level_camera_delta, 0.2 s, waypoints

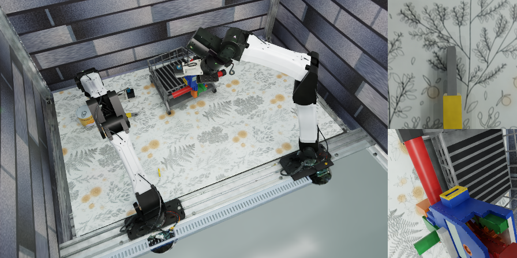R 14 690 746, -34 82 46, -16 -54 83, 47. L -307 927 756, 40 91 14, 29 2 -96, 25. Camera 955, 0 81 59, 100 0 0

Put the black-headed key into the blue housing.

R500500500500500500501 L498509498498498501499
